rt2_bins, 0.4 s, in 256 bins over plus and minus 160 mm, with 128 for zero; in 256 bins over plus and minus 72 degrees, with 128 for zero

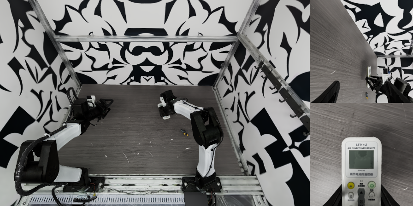R 432 -126 57, 40 19 -90, 34 -94 -5, 50. L 396 214 177, 76 -54 -37, 14 -43 89, 76. Camera -135 -49 871, 62 -1 -78, 0 -100 1

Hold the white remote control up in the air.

0 128 145 163 125 101 171 150 100 71 168 91 141 100 53
